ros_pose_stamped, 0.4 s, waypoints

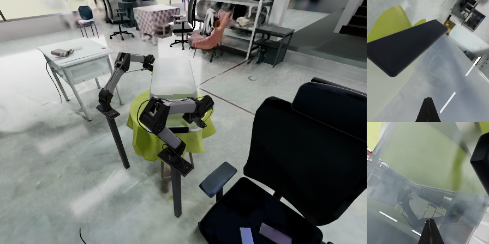R 224 -239 143, 32 74 -60, -90 3 -44, 0. L 559 319 105, 33 -89 -32, 61 -6 79, 0. Camera -433 -795 820, 57 50 -65, 66 -75 0
right_pose: {position: {x: 0.2236, y: -0.2389, z: 0.1429}, orientation: {x: -0.685, y: 0.574, z: 0.128, w: 0.430}}
right_gripper: {position: 0.0000}
left_pose: {position: {x: 0.5595, y: 0.3187, z: 0.1055}, orientation: {x: 0.724, y: 0.370, z: -0.068, w: 0.578}}
left_gripper: {position: 0.0000}

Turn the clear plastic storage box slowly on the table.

right_pose: {position: {x: 0.2397, y: -0.2385, z: 0.1548}, orientation: {x: -0.692, y: 0.554, z: 0.096, w: 0.453}}
left_pose: {position: {x: 0.5489, y: 0.3028, z: 0.1287}, orientation: {x: 0.723, y: 0.354, z: -0.080, w: 0.588}}
